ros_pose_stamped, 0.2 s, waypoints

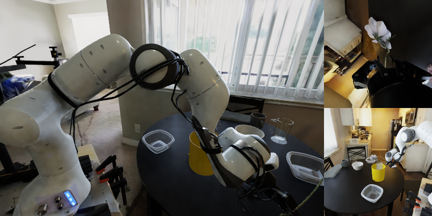R 624 -466 60, 29 -70 -66, 45 70 -55, 40. Camera 59 -512 608, 51 76 -40, 83 -56 0
pose: {position: {x: 0.6236, y: -0.4657, z: 0.0600}, orientation: {x: 0.162, y: 0.896, z: -0.349, w: 0.223}}
gripper: {position: 0.0405}

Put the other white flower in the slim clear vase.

pose: {position: {x: 0.6371, y: -0.4732, z: 0.0452}, orientation: {x: 0.166, y: 0.893, z: -0.347, w: 0.235}}
gripper: {position: 0.0399}
